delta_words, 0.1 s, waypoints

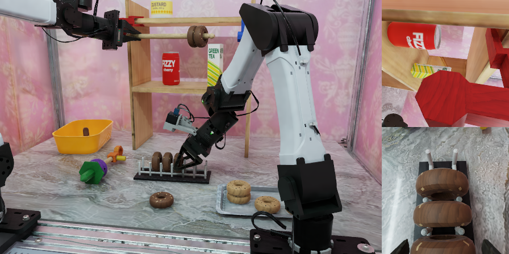R -28 312 831, -67 73 11, 16 0 99, 70. L -157 -20 971, 74 16 65, 9 -99 15, 13. Camera 358, 0 25 97, 100 0 0

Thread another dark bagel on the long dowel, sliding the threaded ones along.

R tipaway 0 close 27 L left 1 away 1 tipaway 0 close 13
